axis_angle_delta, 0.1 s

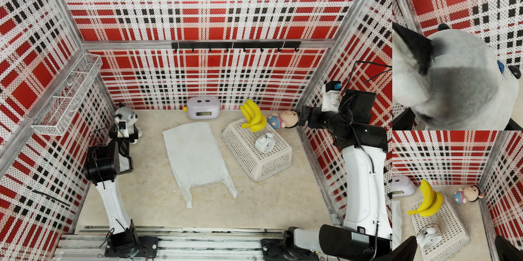R 374 -366 395, 83 -6 -55, -7 -100 1, 94. L 534 438 128, 98 19 7, 20 -95 -22, 94. Camera -104 40 893, 62 2 -78, 2 -100 -1

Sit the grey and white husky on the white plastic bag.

right position: 0.0 0.0 0.0; gripper: 9.5
left position: 2.2 0.4 -0.1; rotation: -0.07 -1.00 0.00 1.7; gripper: 9.4
